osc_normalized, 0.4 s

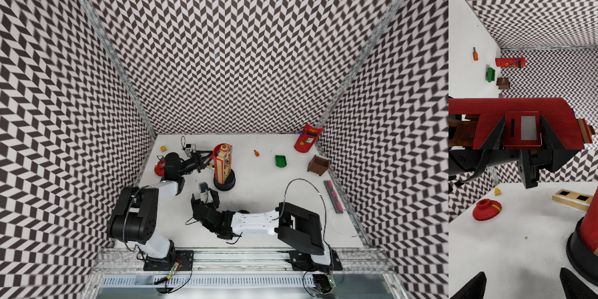R 253 179 102, 84 41 -36, 39 -91 -12, 79. L 400 137 206, 52 -86 0, -1 -1 100, 33. Camera -44 66 797, 63 1 -78, 0 -100 -1

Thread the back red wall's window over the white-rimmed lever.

[0.000, 0.000, 0.000, 0.000, 0.000, 0.000, -0.75, 0.004, -0.002, 0.000, 0.000, 0.000, 0.000, 1.00]
